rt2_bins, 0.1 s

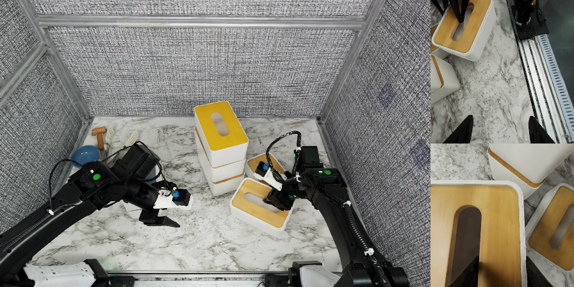R 242 -223 163, 29 44 -85, 85 -52 2, 49. L 141 51 249, -6 -66 -75, -98 19 -9, 60. Camera -137 -43 881, 63 -1 -77, 0 -100 1

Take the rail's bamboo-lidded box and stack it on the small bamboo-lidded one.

0 133 119 130 128 128 121 179 128 128 128 128 128 128 91
